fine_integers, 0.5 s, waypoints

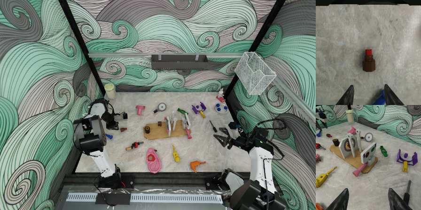R 230 -277 194, 66 66 -36, 71 -71 0, 59. L 337 359 75, 8 -25 -97, -96 -28 -1, 48. Camera -132 66 861, 65 1 -76, 1 -100 0
22973,-27657,19383,-21091,-8738,-14519,5940,33736,35888,7494,23783,-17837,3216,4827

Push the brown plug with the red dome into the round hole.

22973,-27651,19394,-21081,-8737,-14522,6022,34258,35198,4343,23860,-17817,3305,4928
